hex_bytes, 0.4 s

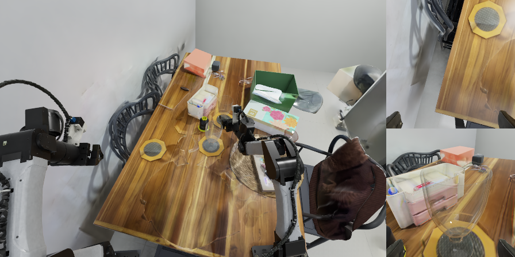R 193 712 692, -29 12 95, 96 2 29, 92. L -355 522 317, -1 90 44, 100 0 3, 93. Camera 825, 0 76 64, 100 0 0

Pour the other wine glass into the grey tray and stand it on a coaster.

81C81777B7DA7DB811000800800800800800800000
